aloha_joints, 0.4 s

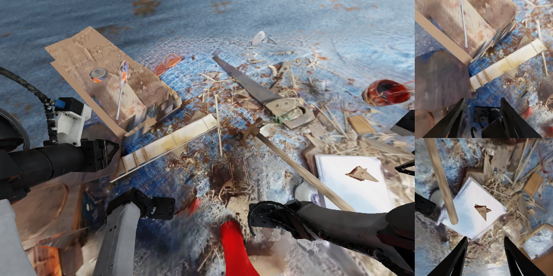R joints -59 90 93 -86 -4 -99, 159 -473 206, 11 -5 -99, 64 -76 11, 60. L joints 38 45 61 -81 16 31, 151 286 215, 50 3 -86, 5 -100 -1, 59. Camera 56 1 554, 37 5 -93, 6 -100 -3
[0.655, 0.780, 1.069, -1.406, 0.285, 0.539, 0.63, -1.033, 1.577, 1.616, -1.506, -0.072, -1.733, 0.65]

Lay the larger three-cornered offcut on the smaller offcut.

[0.655, 0.780, 1.069, -1.406, 0.285, 0.539, 0.64, -1.035, 1.599, 1.633, -1.528, -0.077, -1.743, 0.65]
